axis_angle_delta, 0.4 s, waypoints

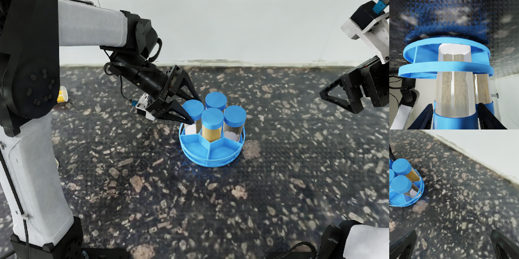R 285 -264 197, 54 39 -75, 58 -82 -1, 94. L 310 15 88, -21 -76 -62, 96 -27 1, 58. Camera -78 -1 547, 59 2 -81, 2 -100 -1

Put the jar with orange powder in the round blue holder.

right position: 0.0 0.0 0.0; rotation: 0.27 0.66 0.70 0.1; gripper: 9.4
left position: 0.4 1.9 4.8; rotation: 0.85 0.15 0.51 0.7; gripper: 5.7
